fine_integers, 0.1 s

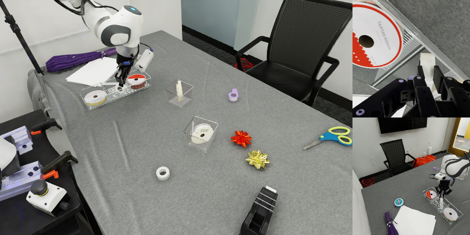R 532 143 66, -22 26 -94, -77 -64 1, 20. Camera 261 -722 632, 40 62 -68, 81 -58 -5
53194,14290,6634,-26831,12610,4750,1966

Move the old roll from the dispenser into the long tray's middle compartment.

53640,14461,6117,-26758,12649,4675,0
